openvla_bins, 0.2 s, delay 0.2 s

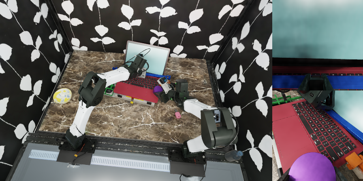R 140 3 950, -60 -22 77, 71 -59 39, 56. L 33 -131 1050, 25 -16 95, 96 17 -22, 16. Camera 909, 2 -54 -84

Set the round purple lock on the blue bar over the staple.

128 128 128 128 128 128 40 128 130 131 129 124 130 0
